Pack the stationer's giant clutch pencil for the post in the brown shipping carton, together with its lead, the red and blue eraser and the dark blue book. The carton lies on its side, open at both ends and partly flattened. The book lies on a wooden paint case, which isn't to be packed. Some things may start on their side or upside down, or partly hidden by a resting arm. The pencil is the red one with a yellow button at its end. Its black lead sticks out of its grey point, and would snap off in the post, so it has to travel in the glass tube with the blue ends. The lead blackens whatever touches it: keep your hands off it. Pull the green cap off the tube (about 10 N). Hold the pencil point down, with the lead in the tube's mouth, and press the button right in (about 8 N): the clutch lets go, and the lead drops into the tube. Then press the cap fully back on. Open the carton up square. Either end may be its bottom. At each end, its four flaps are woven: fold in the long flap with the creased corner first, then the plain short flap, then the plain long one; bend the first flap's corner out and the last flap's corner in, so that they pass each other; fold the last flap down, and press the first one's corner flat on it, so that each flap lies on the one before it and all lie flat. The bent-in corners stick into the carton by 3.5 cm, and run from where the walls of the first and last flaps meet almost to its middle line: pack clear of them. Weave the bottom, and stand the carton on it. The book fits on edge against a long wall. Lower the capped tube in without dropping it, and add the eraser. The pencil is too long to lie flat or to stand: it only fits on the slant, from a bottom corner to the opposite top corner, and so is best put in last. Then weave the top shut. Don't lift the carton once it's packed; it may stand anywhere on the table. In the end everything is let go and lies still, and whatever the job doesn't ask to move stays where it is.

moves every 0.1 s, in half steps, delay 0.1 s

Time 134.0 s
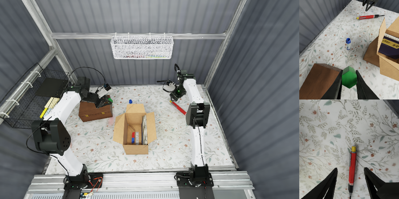C550 R548701413487597521576496565063 L435674384562571534548500412026

R522544463475506486500
R510538470479502491500
R504536479483502496500
R503536481485502495500
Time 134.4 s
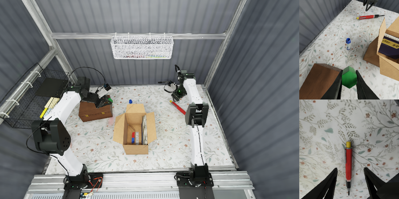C550 R551702410492598516577496564063 L435674384562571534548500412026

R501536482486500497500
R501538482486500497500
R501538482486500497500
R500536483486500497500
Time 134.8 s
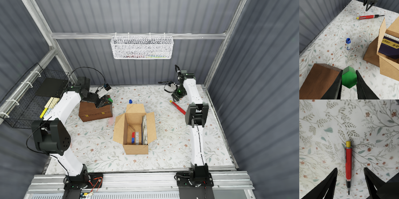C550 R551702410492598516577496563063 L435674384562571534548500412026

R500532485486500497500
R500532485488500498500
R500532485488500498500
R500534485486500497500
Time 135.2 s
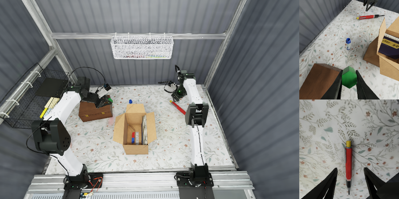C550 R551703410493599515577496563063 L435674384562571534548500412026

R499526487488500498500
R500524489490500497500
R500532485486500497500
R500534483486500497500
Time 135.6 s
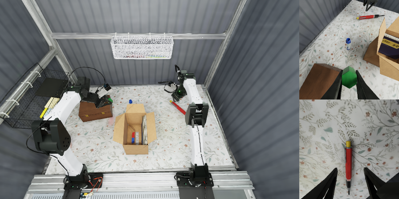C550 R551702410493598516577496563063 L435674384562571534548500412026

R500534483486500497500
R500538483486500497500
R500538483486500497500
R500538483486500497500
R500538483486500497500
R500536485486500497500
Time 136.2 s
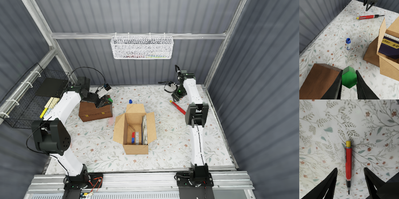C550 R551702410493599516577496563063 L435674384562571534548500412026

R498534486487500499500
R498534486487500499500
R499532487488500498500
R497530488488500498500
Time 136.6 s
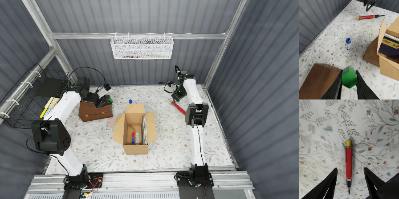C550 R551703409493599515577496563063 L435674384562571534548500412026

R497530488488500498500
R499554492487500499500
R499578496484500498500
R499596498484500498500
R497608499482500499500
R499604496484500498500
R497596497488500498500
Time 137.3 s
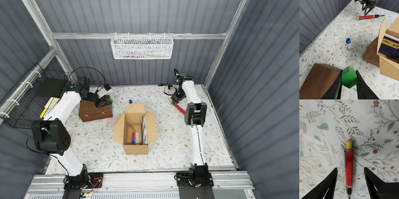C550 R551712410493599511577498563063 L435674384562571534548500412026

R497590486487500499500
R496588480484500498500
R497564486488500498500
R497550488490500497500
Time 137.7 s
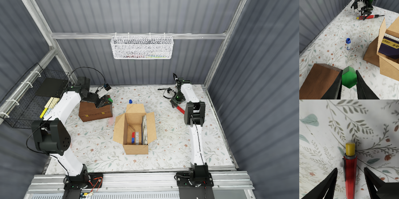C550 R551721409494600507578501563063 L435674384562571534548500412026

R499542487490500497460
R498538486488500498460
R497536482487500499460
R497536482487498499471
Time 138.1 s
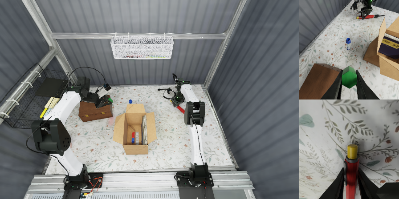C550 R551723410494599508578500562029 L435674384562571534548500412026

R497536482487498499472
R498536484489498500472
R498536484489498500490
R498536484489498500490
R497536475485498500490
R496536469482498499490
R496502469485498500490
R498470468489498500490
R493434488500498506490
R487400510514498509490
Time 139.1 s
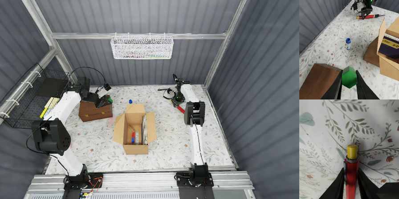C550 R551722409494600506578501562029 L435674384562571534548500412026

R460362518530494520490
R438340516539492532490
R410338497541488542490
R391350492543484547490
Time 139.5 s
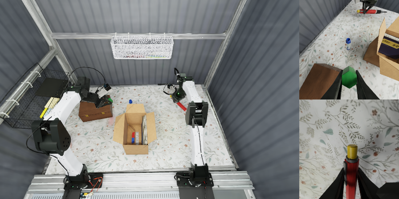C550 R548706410486597518577500563029 L435674384562571534548500412026

R379368488542482550490
R368374493542480552490
R366372498546480555490
R370364498548480556490
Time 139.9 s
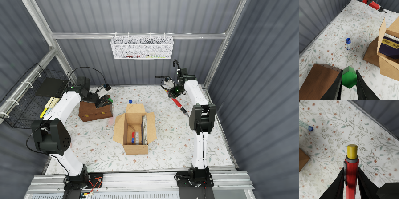C550 R530684407461585536572504569029 L435674384562571534548500412026

R373354499550482555490
R373346499551482557490
R374342497553480556490
R375342494553480556490
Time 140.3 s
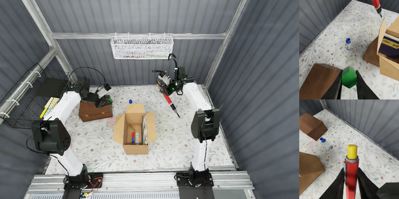C550 R516669405443567547567505574029 L435674384562571534548500412026

R378340491553480556490
R381336488554480558490
R383334482555480557490
R386332479555480557490
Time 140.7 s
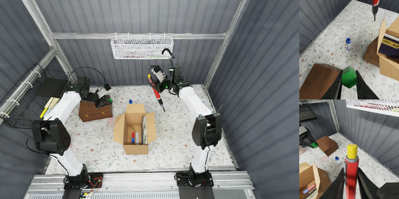C550 R498652403426541553560504580029 L435674384562571534548500412026

R389330476555480557490
R392330472555482557490
R396342471552482555490
R396362471548482550490
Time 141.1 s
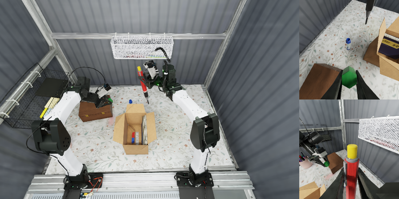C550 R479630399414505551551499586029 L435674384562571534548500412026

R408412490533486539490
R419452509522490528490
R450486520511496517490
R473502524506500510490
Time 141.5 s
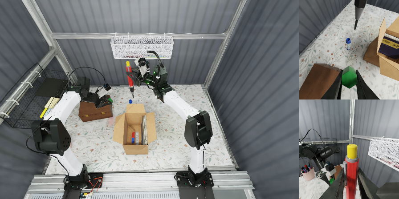C550 R465623397410489542543497590029 L435674384562571534548500412026

R488496518506502509490
R494484511507504508490
R495478509509504507490
R495478509509504507490
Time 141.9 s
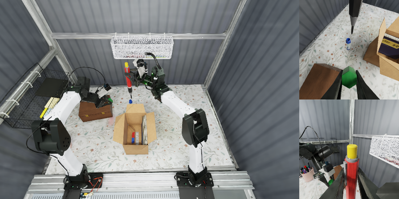C550 R464626399410489543543498590029 L435674384562571534548500412026

R494478507509502507490
R494478507509502507490
R494478507509502505490
R494480507509502505490
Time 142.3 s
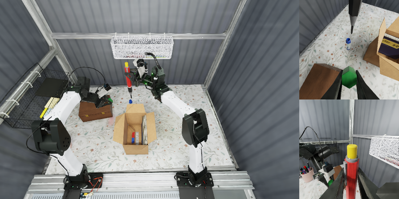C550 R464625399410489543543498590029 L435674384562571534548500412026

R494480507509502505490
R494482507507502506490
R494482507507502506490
R494482507509502505490
R494482507509502505490
R494482507509502505490
R494482507509502505490
R494482507509502505490
R494482507509502505490
R494484507507502506490
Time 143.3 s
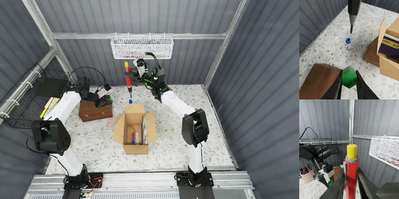C550 R464624399411487543543497590029 L435674384562571534548500412026

R495490504506502504490
R496494501
R496498500
R496498500
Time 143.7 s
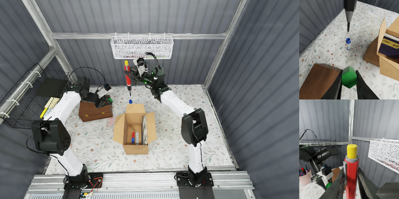C550 R464623400411485543544496590029 L435674384562571534548500412026

hold
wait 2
R493512503497500499490
R492522507495500498490
R494522507
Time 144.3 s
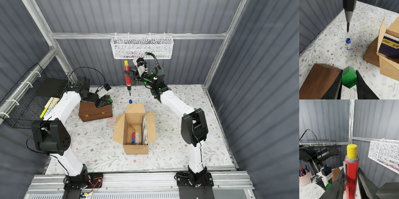C550 R463624400411485543544496590029 L435674384562571534548500412026

R495526509495500498490
R494524507495500498490
R494524507494500496490
R496522506
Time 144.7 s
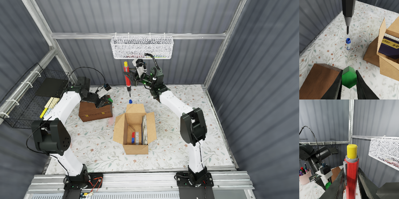C550 R463626401411487543544497590029 L435674384562571534548500412026

R495522504
R495524504
R494526507494500496490
R494530507494500496490
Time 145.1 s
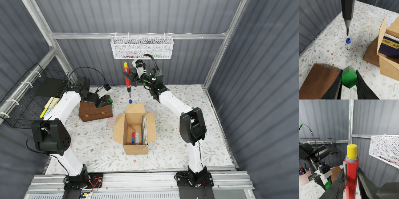C550 R462628401411487544544498590029 L435674384562571534548500412026

R496524506494500496490
R497518503
R498514501
R498512501
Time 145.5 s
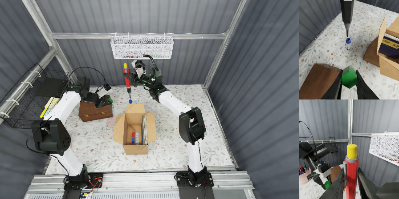C550 R462630402411488544544499590029 L435674384562571534548500412026

R498512501
R498512501
R498512501
R498512501
R498512501
R498510501
R500508500
R500506500
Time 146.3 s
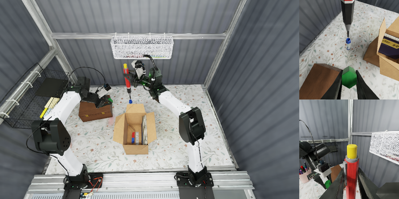C550 R462631402411490544544500590029 L435674384562571534548500412026

R500504500
R500504500
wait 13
R500506500503500501490
R500510500
R500512500
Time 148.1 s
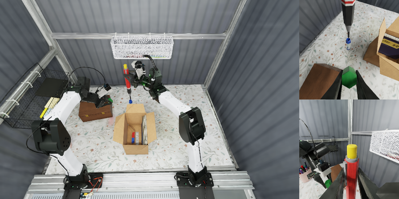C550 R462633402411491544544500590029 L435674384562571534548500412026

R500510500
R500508500506500504490
R500510500506500504490
R500510500506500504490
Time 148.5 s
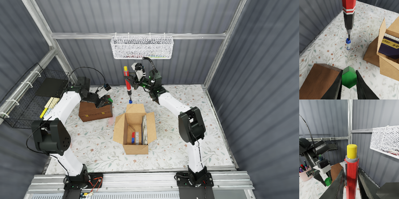C550 R462636402411491544544501590029 L435674384562571533548500412026

R500510500
hold
R500504500
R500506500503500501490
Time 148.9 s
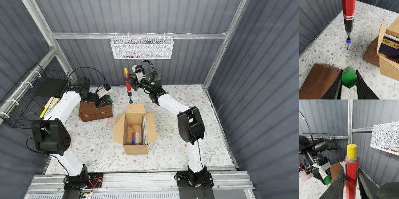C550 R462638402411491544544500590029 L435674384562571533548500412026

R500510500
R500504500
hold
hold
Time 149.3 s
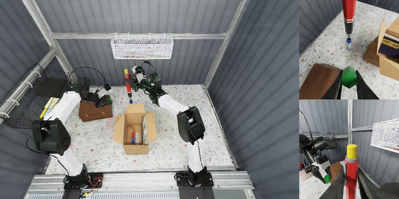C550 R462640402411491544544501590029 L435674384562571533548500412026

R500496500
R500496500
hold
hold
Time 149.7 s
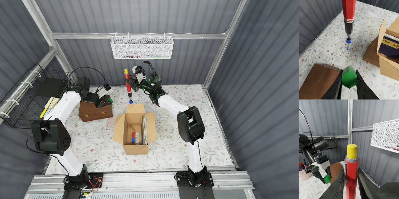C550 R462640402411491544544501590029 L435674384562571533548500412026

hold
hold
hold
hold
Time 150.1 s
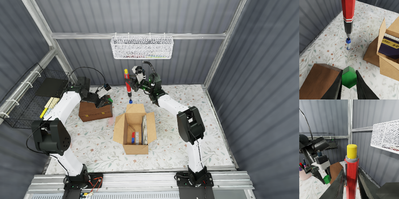C550 R462640402411490544544500590029 L435674384562571533548500412026

hold
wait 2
R501506502 L514444507510502477490
R501512502 L528390515520504453490
R501520502 L529344525529504439490
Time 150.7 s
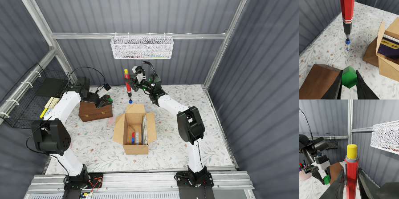C550 R462640402411490544544500590029 L436672384567566533547497412026

R501524502498500501490 L525312531537504436490
R500522500 L521294530544504437490
R500518500 L521292526544504439490
R500512500 L518306519540504445490
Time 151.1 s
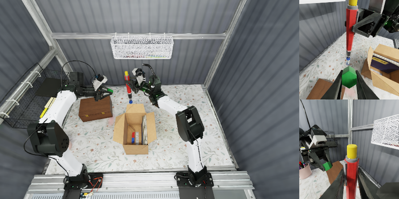C550 R462644402411491544544500590029 L439649389583538542546497411026

R500508500 L517318515537504448490
R500508500498500501490 L520348513530504456490
R500510500 L528376515524502462490
R500506500 L546406523517500472490
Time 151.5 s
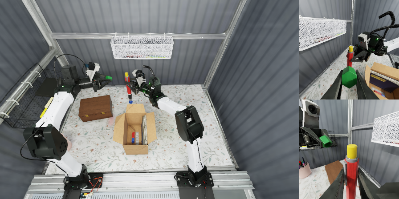C550 R462646402411490544544500590029 L442630392588514545545499411026

R500504500 L563424529513500478490
L578442538509500486490
L579454552507496491490
L574460554510494492490
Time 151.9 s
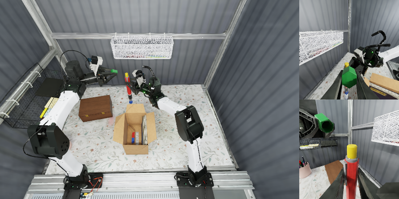C550 R462646402411490544544500590029 L453621394591503540540498409026

L571466549512494493490
L545492538507492497490
L523516530503492497490
L501516523501490497490
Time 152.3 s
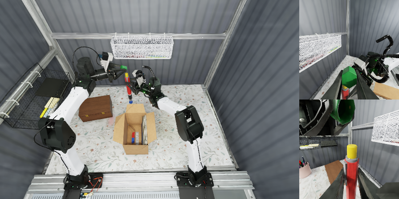C550 R462646402411490544544500590029 L465619398592501538538500408026

L497512520502490499490
L497500519504492499490
L497496519504492499490
L496496517504492499490
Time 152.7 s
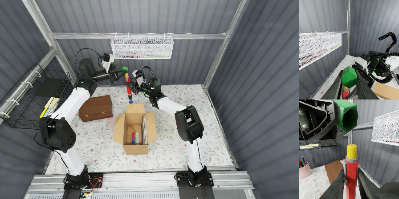C550 R462646402411490544544501590029 L464621399592501539539499408026

L496496517504492499490
L496496517504492499490
L494496517504492499490
L494496517504492499490
L496496517504492499490
L496496517504492499490
L496496517504492499490
L496496517504492499490
L496496517504492499490
L496496517504492499490
L495498515502494499490
L498500512
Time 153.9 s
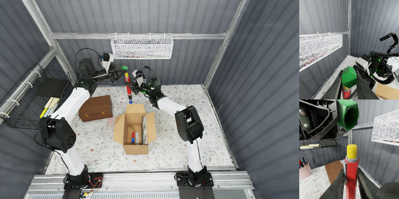C550 R462646402411490544544501590029 L464620399591500541541500409026

L499502509
L500498504
L500496504
L501496502
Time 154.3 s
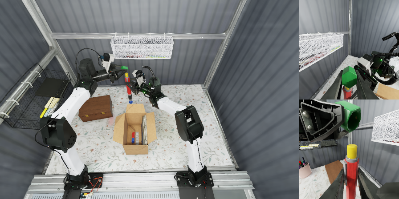C550 R462646402411490544544501590029 L464621400591501542542500409026

L501496502
L501496502
L499496503
L499496503
L501510504
L503524507502500499490
L503538507497500499490
L502552510492500501490
L503564512486500502490
L503570512482500503490
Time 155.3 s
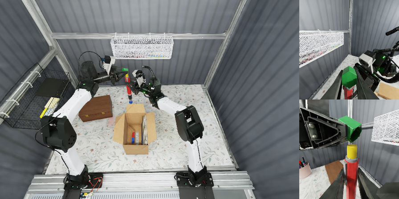C550 R462647402411491544544501590029 L464626401591501542542499409026

L503594512474500504490
L503628514462500507490
L504644516454500508490
L503662518445500509490
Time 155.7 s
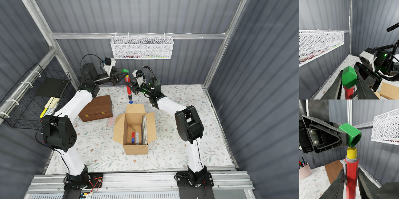C550 R462647402411491545545501589029 L464628402591499542542501409026

L503654518445500509490
L505652517445500509490
R500496500 L504652516444500510490
R499494498 L504652516444500510490
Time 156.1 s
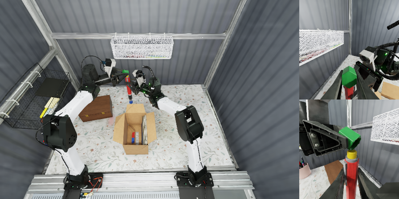C550 R462647403411491545545501589029 L464629402591499542542502409026

R499492498 L504652516442500510490
R499492498 L504652516442500510490
R499492498 L504648516445500509490
R499492498 L503644518447500508490
R499492498 L503598512460500507490
R499492498 L501552508470500506490
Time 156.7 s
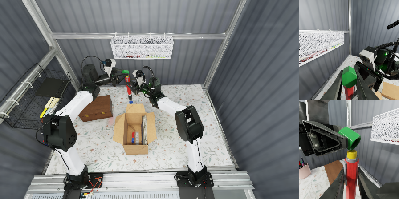C550 R462647403411491545545501589029 L464629402591498542542503409026

R499492498 L501506502478500504490
R499492498 L500462494486500503490
R499492498 L500436489496502501490
R500492500 L498420486502506499490
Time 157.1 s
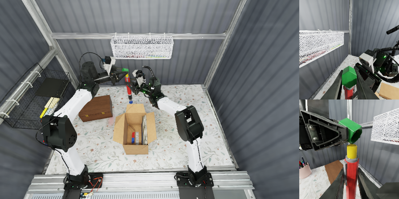C550 R462647402411491544544501590029 L464625402591500542542500409026

R503492501 L472442473504506500490
R503492501 L444474462
R506478498506504504490 L422510451494506502490
R509462494509504505490 L410510441496504501490
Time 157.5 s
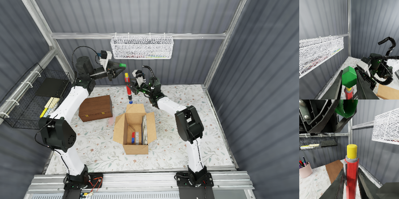C550 R462647402410491544544502590029 L458619400591500542542500409026

R510446487511504506490 L410516437495502504490
R514428481516504509490 L413528438492498507490
R518404469520502511490 L446540453490500519490
R521388461522500513490 L481552463487500527490
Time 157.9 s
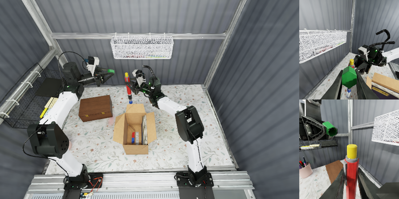C550 R462644401411490543544500590029 L442624394589505546546496411026

R539394452519498510490 L507566474484502536490
R555410448514498507490 L514572477482500542490
R581444448503498503490 L516582485479498549490
R601478455495500498490 L514604492472496554490
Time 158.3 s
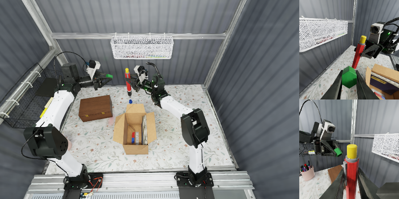C550 R466630393409483539540495591029 L443632393585523547548499412026

R613500465487502494490 L516622498469496558490
R613508465482500492490 L516626498468496560490
R611502464484502493490 L522622502472496559490
R611496464488506496490 L527616504475498555490
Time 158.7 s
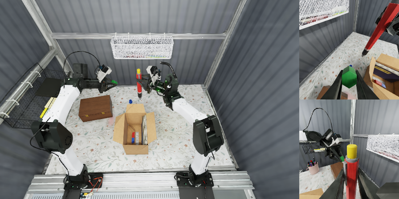C550 R485629389410488542542498591029 L447648395574551544551500414026

R576498474491506499490 L533608506479498549490
R539502484491502499490 L537602511482498546490
R510510494492500501490 L538594515486498540490
R503516497491500499490 L542586518488500535490
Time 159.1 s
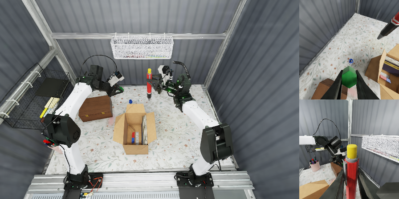C550 R495627386410490543544498590029 L455665398560570538551503414026

R504512499494502500490 L545580516490502530490
R504512500494502500490 L548574517491502525490
R506510500494504502490 L536566509489502520490
R506510500 L522558502486502514490
